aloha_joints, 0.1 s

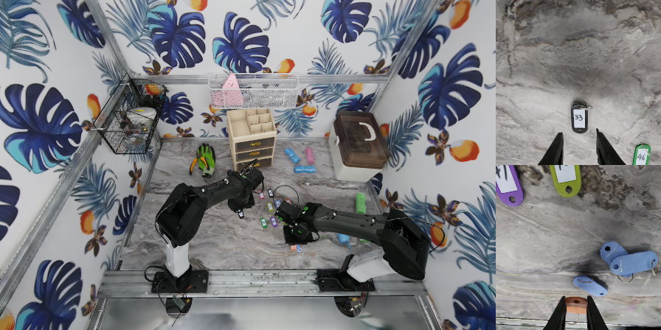R joints 52 84 45 -50 0 48, 139 -127 47, 1 2 -100, 7 -100 -2, 21. L joints -41 107 74 -51 -9 -53, 289 88 60, 17 6 -98, 22 -98 -3, 33. Camera -131 62 892, 62 -1 -79, -1 -100 0
[-0.724, 1.870, 1.288, -0.882, -0.155, -0.931, 0.35, 0.906, 1.458, 0.783, -0.866, 0.007, 0.841, 0.22]

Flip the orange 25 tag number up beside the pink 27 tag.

[-0.724, 1.870, 1.288, -0.882, -0.155, -0.931, 0.34, 0.910, 1.417, 0.844, -0.997, 0.012, 0.845, 0.14]
